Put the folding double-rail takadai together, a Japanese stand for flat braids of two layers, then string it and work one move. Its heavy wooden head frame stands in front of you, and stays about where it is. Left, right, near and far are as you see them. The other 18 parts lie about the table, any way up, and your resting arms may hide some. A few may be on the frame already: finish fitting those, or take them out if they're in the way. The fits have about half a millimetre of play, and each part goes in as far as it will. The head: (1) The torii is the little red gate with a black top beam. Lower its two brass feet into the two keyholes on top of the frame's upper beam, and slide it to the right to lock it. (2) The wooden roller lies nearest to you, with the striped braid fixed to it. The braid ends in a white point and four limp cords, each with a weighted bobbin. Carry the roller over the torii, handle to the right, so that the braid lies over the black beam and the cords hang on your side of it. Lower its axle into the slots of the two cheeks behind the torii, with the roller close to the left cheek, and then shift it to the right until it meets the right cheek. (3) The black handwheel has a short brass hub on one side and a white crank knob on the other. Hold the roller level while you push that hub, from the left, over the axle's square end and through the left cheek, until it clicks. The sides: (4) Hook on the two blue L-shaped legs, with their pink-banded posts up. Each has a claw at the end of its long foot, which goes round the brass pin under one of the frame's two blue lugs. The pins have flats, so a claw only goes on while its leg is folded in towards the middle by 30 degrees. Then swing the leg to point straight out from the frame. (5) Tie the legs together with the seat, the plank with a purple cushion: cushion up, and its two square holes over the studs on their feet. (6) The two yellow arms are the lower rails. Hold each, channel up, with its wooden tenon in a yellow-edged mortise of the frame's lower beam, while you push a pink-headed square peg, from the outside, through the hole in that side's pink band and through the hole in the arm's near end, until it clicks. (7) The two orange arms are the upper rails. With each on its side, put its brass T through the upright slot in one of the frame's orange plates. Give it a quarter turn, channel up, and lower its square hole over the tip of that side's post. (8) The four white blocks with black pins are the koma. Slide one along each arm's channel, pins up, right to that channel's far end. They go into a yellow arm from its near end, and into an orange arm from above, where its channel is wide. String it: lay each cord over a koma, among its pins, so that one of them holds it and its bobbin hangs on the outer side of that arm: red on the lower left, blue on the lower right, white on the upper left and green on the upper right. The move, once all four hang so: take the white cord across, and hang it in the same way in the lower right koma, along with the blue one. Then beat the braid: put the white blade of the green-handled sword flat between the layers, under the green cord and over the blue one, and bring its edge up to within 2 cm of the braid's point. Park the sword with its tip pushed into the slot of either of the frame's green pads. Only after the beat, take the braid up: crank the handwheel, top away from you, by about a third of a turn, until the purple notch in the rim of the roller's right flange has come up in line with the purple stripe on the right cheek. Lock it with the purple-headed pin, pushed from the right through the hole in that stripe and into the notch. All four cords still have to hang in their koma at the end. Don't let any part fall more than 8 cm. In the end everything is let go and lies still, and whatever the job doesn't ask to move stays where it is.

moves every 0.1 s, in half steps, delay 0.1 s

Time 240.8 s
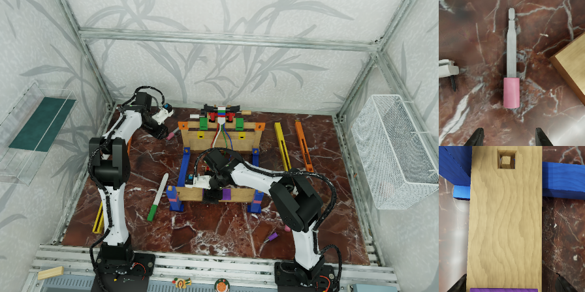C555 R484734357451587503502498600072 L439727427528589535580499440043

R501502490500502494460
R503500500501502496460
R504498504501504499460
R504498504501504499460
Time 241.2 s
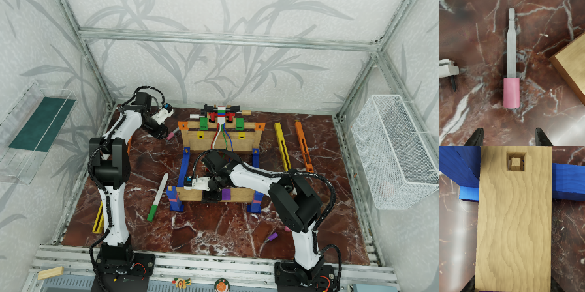C555 R484735356452588502501499600054 L439727427528589535580499440043

R504498504
R504498504
R504498504
R504498504
R504498504
R504498504
R504498504
R504498504
R503498503
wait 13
R507500501
R511500500
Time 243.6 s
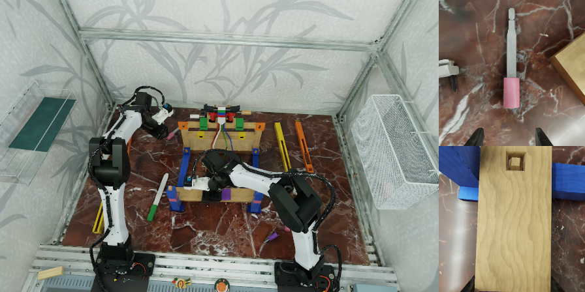C555 R484735356453588502502498600054 L439727427528589535580499440043

R516500499499498501490
R520502497
R523504497
R528506497494496500490
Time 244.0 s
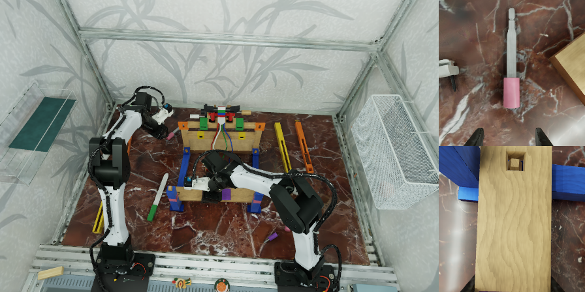C555 R484734356452587504502496600054 L439727427528589535580499440043

R530512496494496500490
R530518496493496499490
R528524494494494497490
R528530494493494496490
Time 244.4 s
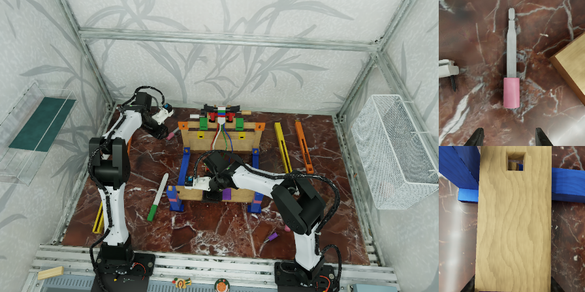C555 R484733356450586505503495600054 L439727427528589535580499440043

R528530494491494494490
R528530494491494494490
R528530494491494494490
R528530494491494494490
R528530494491494494490
R528530494491494494490
R528530494493494493490
R528530494493494493490
R521524496491496492508
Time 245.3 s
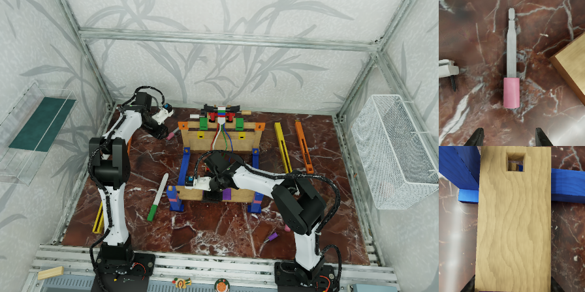C555 R484733356449586505503495600054 L439727427528589535580499440043

R513516496489498492500
R513518496489498492500
R513518496489498492500
R513518496490496493500
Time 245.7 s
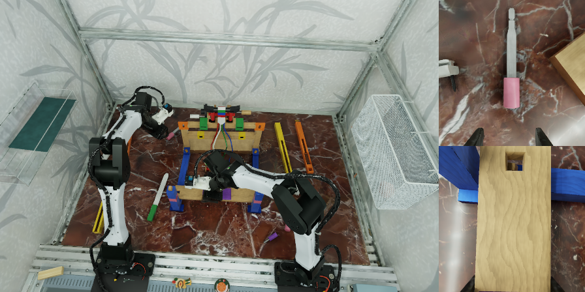C555 R484733356450586505504496600055 L439727427528589535580499440043

R511520494490496493500
R516524493490496490500
R521528490490494490500
R525530486489492489500
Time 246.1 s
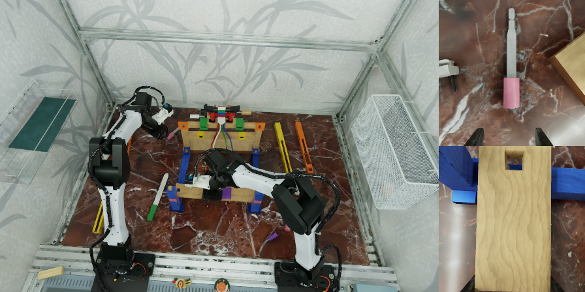C555 R484733358451587507507496600055 L439727427528589535580499440043

R531532483487492487500
R534532483487492487500
R535532481487492487500
R540532480486490489500
R541534479487490487500
R545534477487490487500
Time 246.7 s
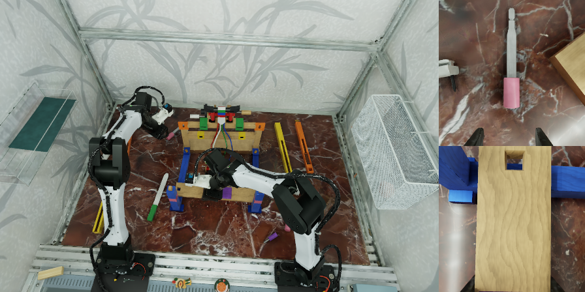C555 R485733358451587508508496600055 L439727427528589535580499440043

R547534476487488487500
R545532474487488487500
R545532474486488486500
R545532474487488484500
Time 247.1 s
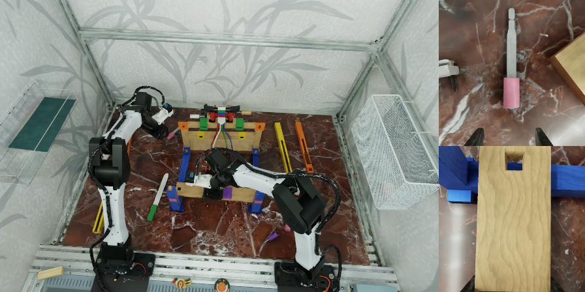C555 R485733358450586507508496600055 L439727427528589535580499440043

R545532474487488484500
R545532474487488484500
R545532474487488484500
R544532473487488484500
R544532473487488484500
R535526479489490489504
R528522483490490493500
R523516489490492496500
R516510493493492499500
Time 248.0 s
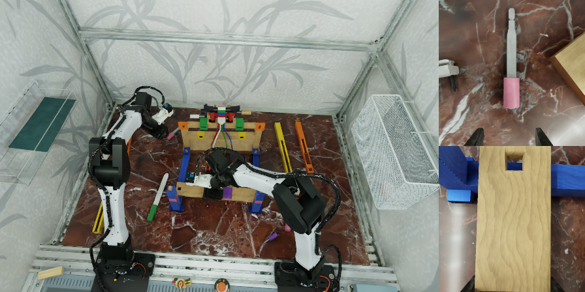C555 R485733359450586507509496600054 L439727427528589535580499440043

R510504496494494500500
R501500499494494503500
R503500497494492503500
R503500494494492503500
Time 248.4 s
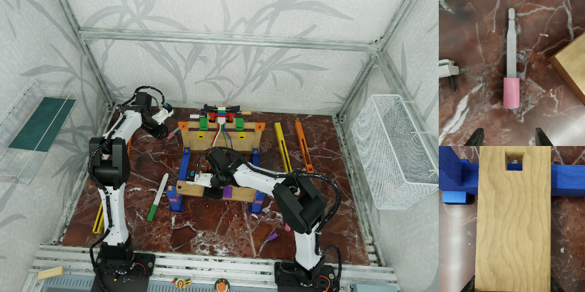C555 R485733360449586509511496599054 L439727427528589535580499440043

R503502492494490503500
R501502490494490503500
R499500493497488503500
R497498497499488504500
R493496501501486504500
R490492504503486506500
R489490509506486506500
R484488513507484507500
R486488511507484507500
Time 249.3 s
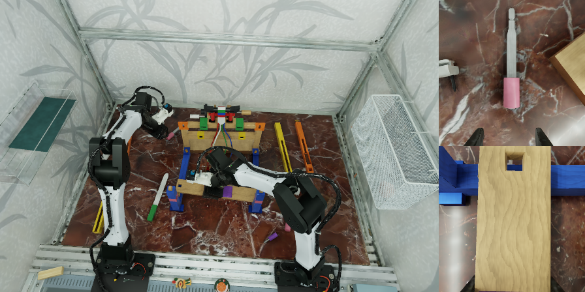C555 R485732361449586510512496599054 L439727427528589535580499440043

R484490507507484507500
R483490506507482507500
R483490506507482507500
R484490504507482507500
R484490504507482507500
R484490504507482507500
R483490506507482507500
R484492504507482507500
R484492504507482507500
R484490504507482507500
R484492504507482507500
R484492504507482507500
R484492504507482507500
R484492504507482507500
R484490504507482507500
R484492504507482507500
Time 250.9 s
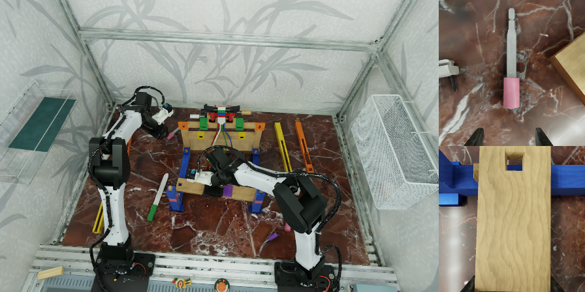C555 R485732361449586510513496599054 L439727427528589535580499440043

R484492507507484507500
R484492507509484506500
R484494507509484506500
R484494507509484506500
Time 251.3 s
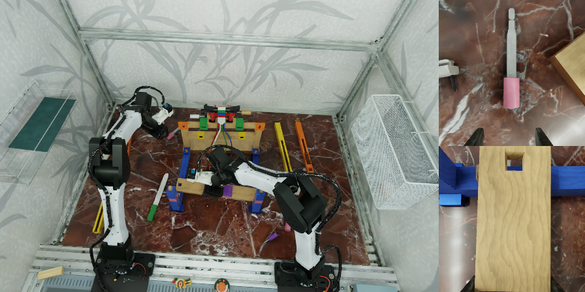C555 R485732361449585509512497599054 L439727427528589535580499440043

R484494507509484506500
R484494507509484506500
R484494507510484504500
R484494507511484506500
R484494507511484506500
R484494507511484506500
R484494507511484506500
R484494507511484506500
R490496504510486504500
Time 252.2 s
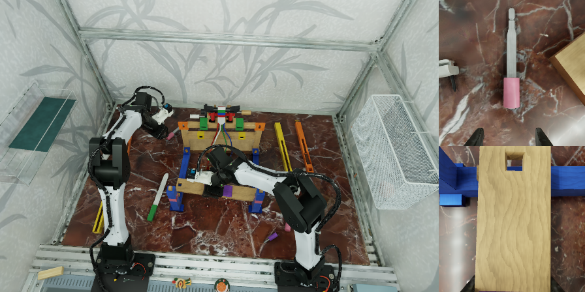C555 R485732361449585508512498599054 L439727427528589535580499440043

R493498501508486503500
R497500500506488503500
R500502497504488501500
R504504496506488500500
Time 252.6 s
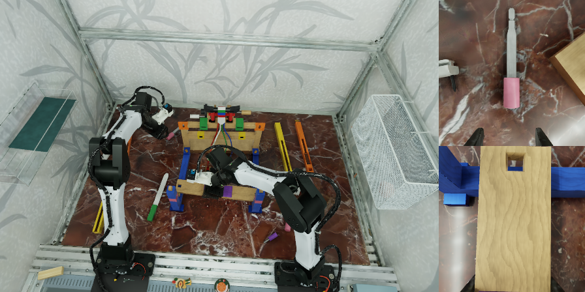C555 R485732360448585506510499600054 L439727427528589535580499440043

R507506496504490499500
R510508493504490499500
R513508493504488499500
R516508490504488499500
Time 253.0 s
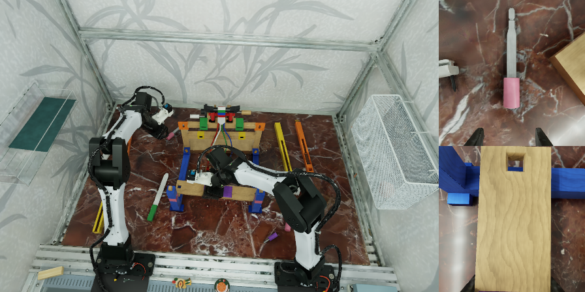C555 R485732359448585505508499600054 L439727427528589535580499440043

R517508489504488499500
R520508489506488497500
R523508489504490496500
R524506490506490494500
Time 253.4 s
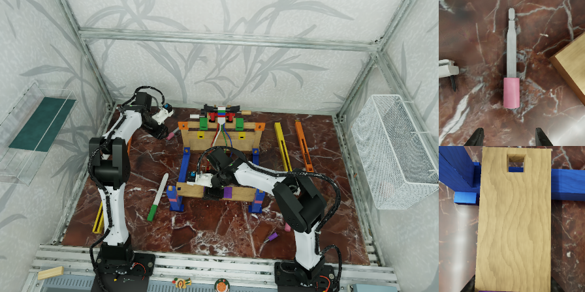C555 R485733358447585503505500600055 L439727427528589535580499440043

R527504490506490494500
R528504491506492494500
R527504493506494494500
R527502496506494494500
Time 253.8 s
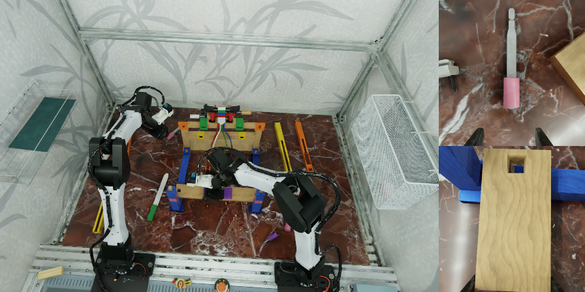C555 R485733357446584501503500600055 L439727427528589535580499440043

R528502497506496494500
R528502497506496494500
R528502497506496494500
R528502497507496493500
R528502497507496493500
R527504498506498491500
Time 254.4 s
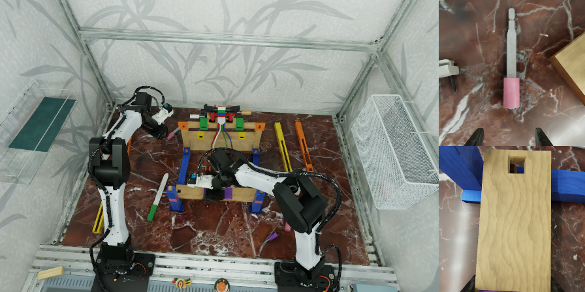C555 R485733356445584501501500600055 L439727427528589535580499440043

R525504503504500490500
R525506503504500490500
R523506506504502493500
R520504508503504494500
R517504511501506496500
R513504513500508497500
R510504516500510500500
R507504518499510501500
R503504517497512503500
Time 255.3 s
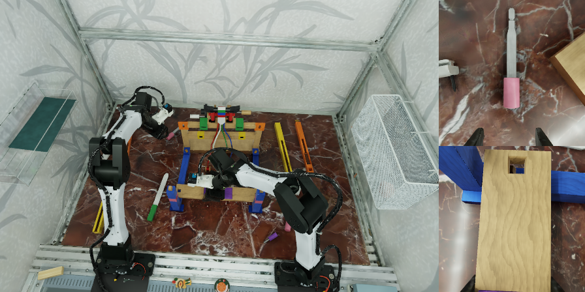C555 R485732357444583502503500600055 L439727427528589535580499440043

R500506517496512504500
R500508511496510501500
R500508508496506501500
R499510504497504500500
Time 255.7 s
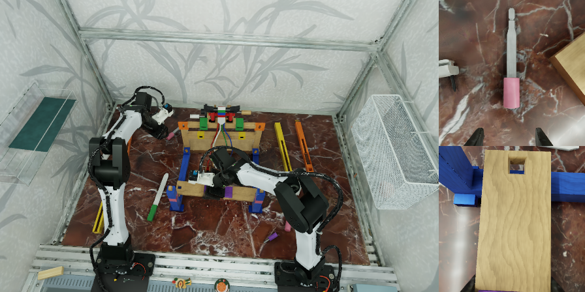C555 R485732359443582504506500600055 L439727427528589535580499440043

R499510504
R501510501
R506512500
R508512497496502499500
R511514494
R514514491496500499500
R517516489494498497500
R520514486496498496500
R524516484494496494500
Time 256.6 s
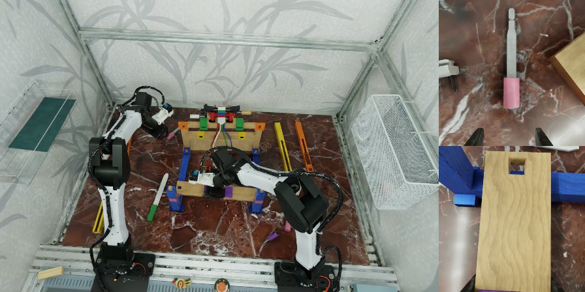C555 R485732359442582503506500600055 L439727427528589535580499440043

R525516483496496493500
R530516481496496493500
R530516484496498493500
R530514487496500490500
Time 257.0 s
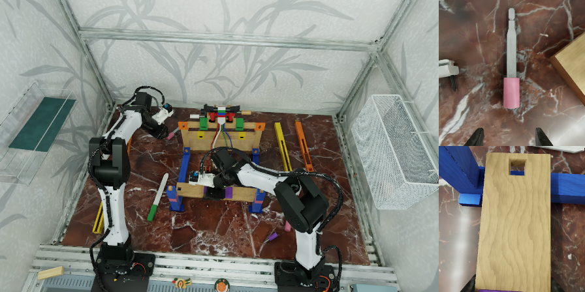C555 R485732358441581501503501600055 L439727427528589535580499440043

R530514490496502490500
R530512490496502490500
R530512490496502490500
R530514490496502490500
R530512490496502490500
R530512490496502490500
R532512490496502490500
R537512489496502490500
R541512487496502490500
R544512487496502490500
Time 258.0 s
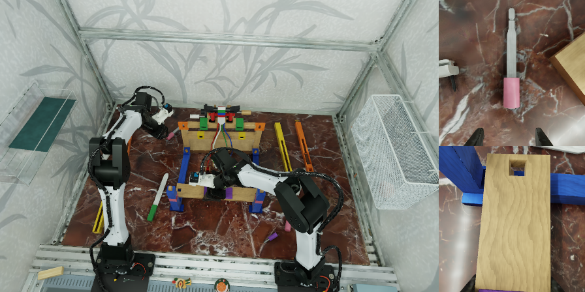C555 R485732357441581501502501600055 L439727427528589535580499440043

R544512487496504490500
R540510486496502490500
R531508486496502490500
R524506487494504492500
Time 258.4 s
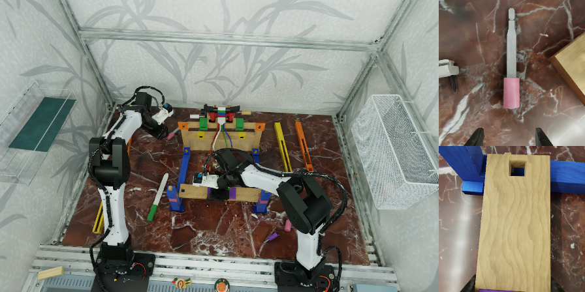C555 R489733357442581501502500600055 L439727427528589535580499440043

R518504484494504492500
R517502483494504492500
R515502484493504493500
R515502484494504494500
R515502484494504494500
R515502484494504494500
R515502484494504494500
R515502484494504494500
R513502487494504494500
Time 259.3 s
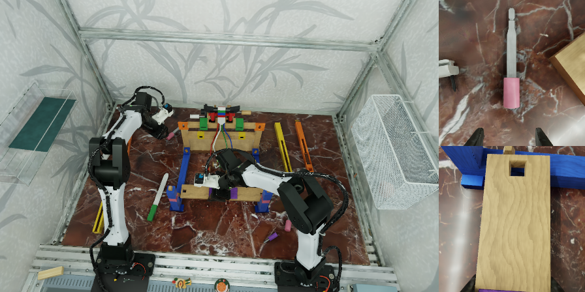C555 R490733357443582502501499600055 L439727427528589535580499440043

R510502487491506494500
R510502487491506494500
R510502487491506494500
R510502487491506494500
R510502487491506494500
R510502487491506494500
R508502486493504496500
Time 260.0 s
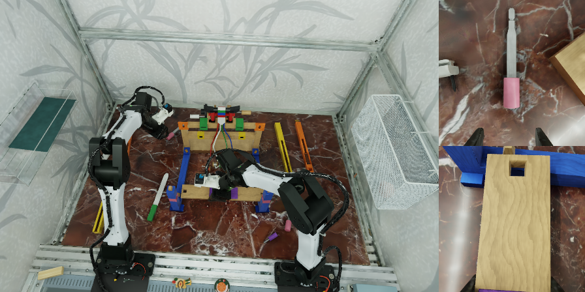C555 R490733357443582502502499600055 L439727427528589535580499440043

R507502487493504496500
R506504486492504497500
R504504487492504497500
R504504487492504497500
R504504487492504497500
R504504487492504497500
R504504487492504497500
R504504487493504499500
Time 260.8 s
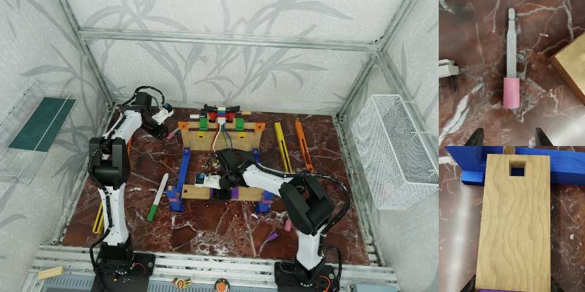C555 R491733357444583502502499600055 L439727427528589535580499440043

R501504490493502499500
R503504492
R501504493
R503504492
R499500493496500501490
R497496494497500503490
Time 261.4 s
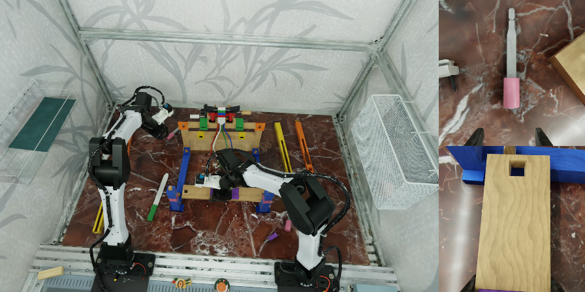C555 R491733357444583502503500600055 L439727427528589535580499440043

R494492494497498506490
R493488496500496508490
R492486497500494511490
R489484497501494513490
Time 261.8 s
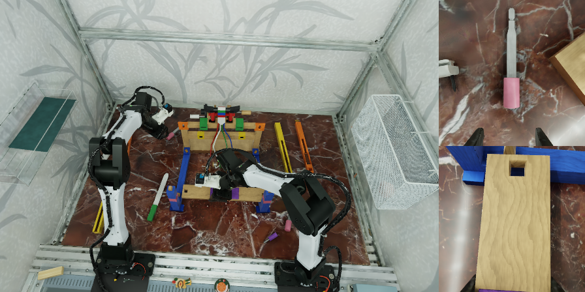C555 R491732357444583502503499600055 L439727427528589535580499440043

R489488497500494511490
R487492496501494510490
R489492497501494510490
R487492499501494510490
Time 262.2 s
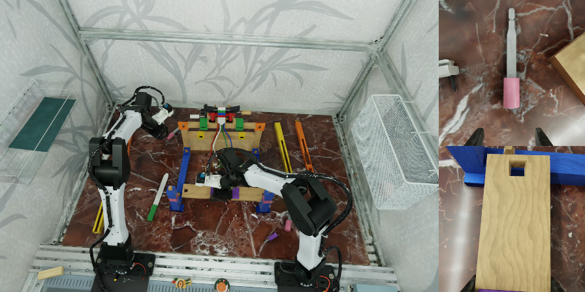C555 R491732357443582502503500600055 L439727427528589535580499440043

R487492499501494510490
R487492499500494508490
R487492499500494508490
R487492499501494510490
R487492499501494510490
R487492499500494508490
R487492499501494510490
R487492499501494510490
R487492499501494510490
R487492499500494508490
R487492499500494508490
R489494500501494507490
R490494501501496507490
R490494501501496507490
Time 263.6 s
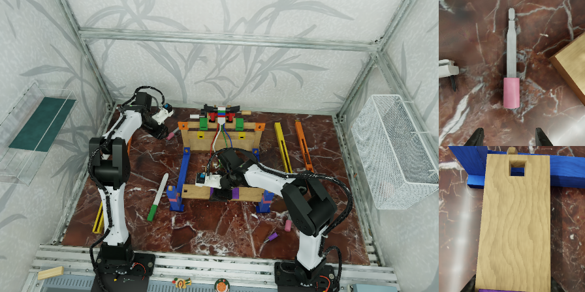C555 R491731356442581501502500600054 L439727427528589535580499440043

R490494501501496507490
R490496501503496506490
R490496501503496506490
R490496501503496506490
R490496501503496506490
R490496501503496506490
R492496500503496506490
R494498500
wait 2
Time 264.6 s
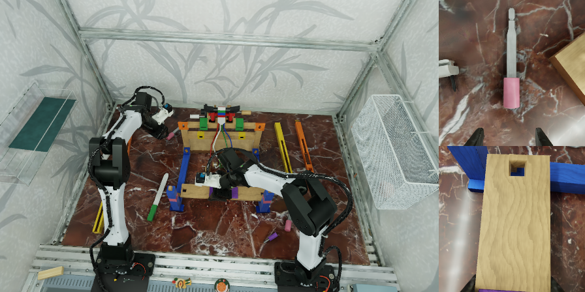C555 R490731357440580501501499600054 L439727427528589535580499440043

hold
R499504499
R499508499499498504490
R500510500
R500512500500498506490
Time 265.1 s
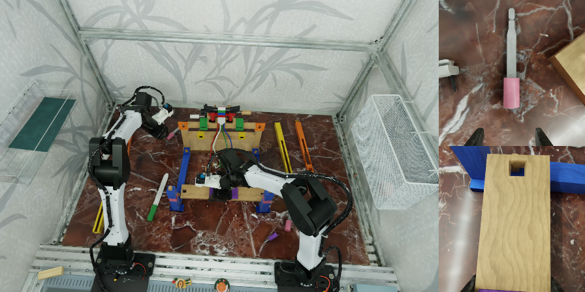C555 R490731356439580500500500600054 L439727427528589535580499440043

R499508501
R497506503
R497504506
R497504506
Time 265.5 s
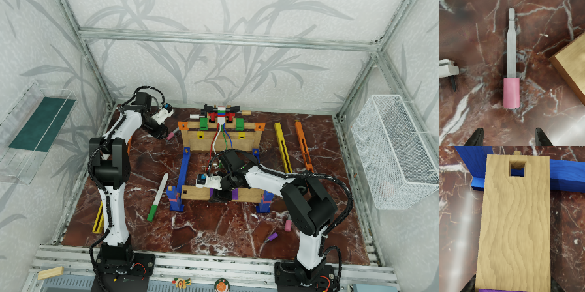C555 R490732356439579500500500600054 L439727427528589535580499440043

R499504504
R497504506
R497504506
R497504506
R497504506
R497504506
R497504506
R497504506
R497504506
R497504506
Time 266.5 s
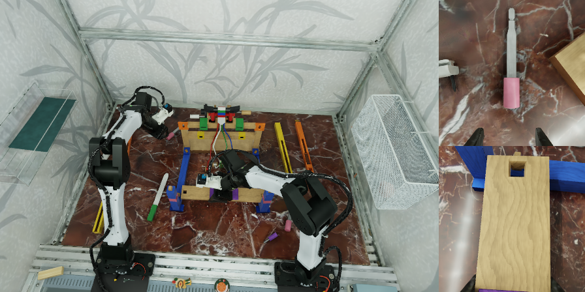C555 R490732356438578500500500600054 L439727427528589535580499440043

R497504503
R499504501
R499504501
R499504501
R499504501
R499504501
R499504501
R499504501
R499504501
R499504501
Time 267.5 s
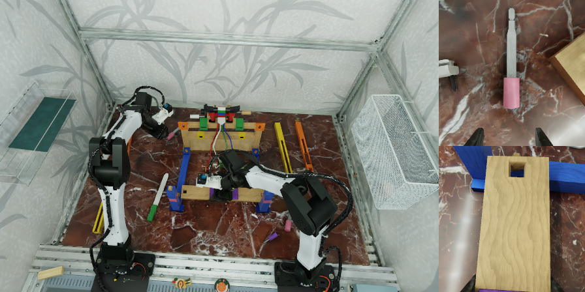C555 R490732356438578500500500600054 L439727427528589535580499440043

hold
hold
hold
hold
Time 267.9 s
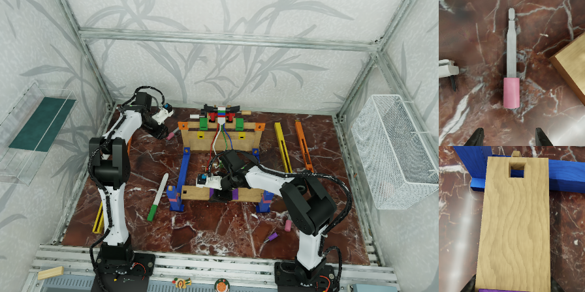C555 R490733356438578500500500600054 L439727427528589535580499440043

hold
hold
R499498501500500503490
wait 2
R496496501
R494496503
R492496503
R490496501
R487494501
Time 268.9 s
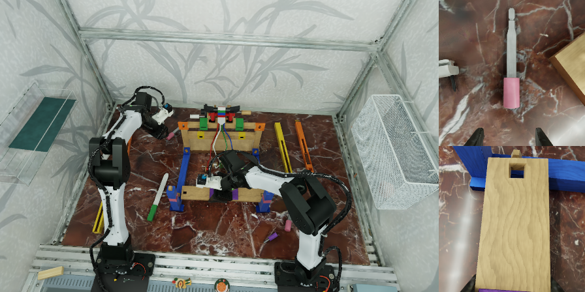C555 R490733356438578499500500600054 L439727427528589535580499440043

R486492503
R484492504
R482490504
R480488506
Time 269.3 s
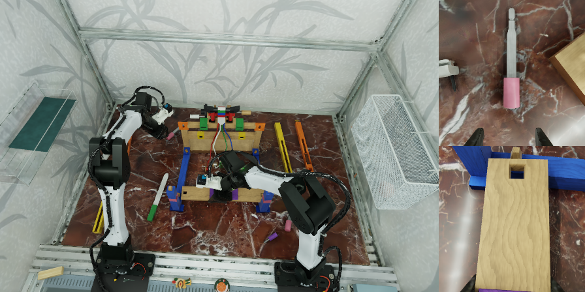C555 R490734356438578499500501600054 L439727427528589535580499440043

R477486506
R477484506
R477482506
R480480506
